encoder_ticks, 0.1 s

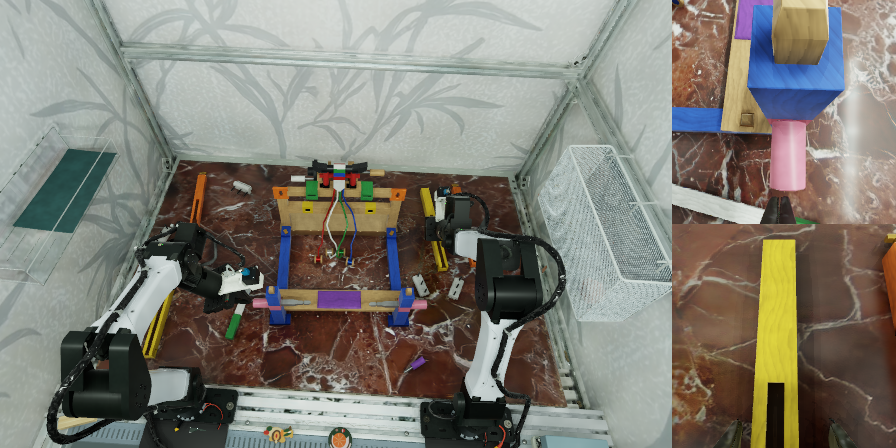R joints 2 119 69 5 -3 -3, 520 -278 23, 69 8 -72, 11 -99 -1, 48. L joints 2 73 50 -62 38 84, 209 202 119, 6 -61 -79, -99 -10 1, 0. Camera -155 -23 967, 57 3 -82, 6 -100 0
2068,3408,2835,2102,2014,2009,48,2067,2874,2620,1339,2484,3006,0

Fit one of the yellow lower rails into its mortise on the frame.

2076,3422,2844,2113,2022,2012,48,2067,2874,2620,1339,2484,3006,0
